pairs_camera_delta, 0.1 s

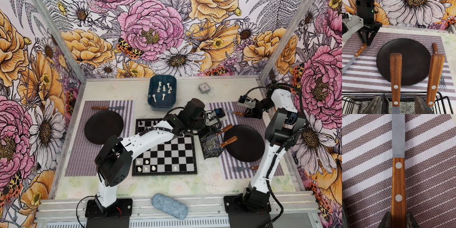R 421 4 1051, -40 39 83, 36 -77 53, 18. L 202 57 820, 85 15 50, 16 84 -53, 37. Camera 927, 0 -53 -85

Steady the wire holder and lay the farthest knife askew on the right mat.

R: position x=-2 y=+4 z=+11 rotation rx=+2.5 ry=-2.9 rz=+0.2 grip=-6 | L: position x=+0 y=+0 z=+2 rotation rx=-0.2 ry=+0.2 rz=+0.0 grip=+1
